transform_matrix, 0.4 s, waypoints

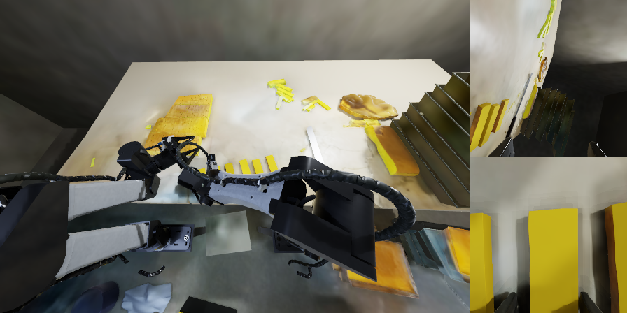R 209 74 15, 43 7 -90, 15 -99 -1, 51. L 314 147 149, 64 -76 -12, 27 8 96, 58. Camera 45 -15 571, 46 1 -89, 0 -100 -1
right matrix: 0.892 0.150 0.426 0.209 0.131 -0.989 0.074 0.074 0.433 -0.010 -0.902 0.015; gripper: 0.051
left matrix: 0.719 0.270 0.640 0.314 0.647 0.075 -0.759 0.147 -0.253 0.960 -0.121 0.149; gripper: 0.058

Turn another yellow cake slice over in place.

right matrix: 0.899 0.150 0.411 0.210 0.137 -0.989 0.063 0.068 0.415 0.000 -0.910 0.013
left matrix: 0.719 0.271 0.640 0.314 0.647 0.075 -0.759 0.147 -0.254 0.960 -0.121 0.149; gripper: 0.060
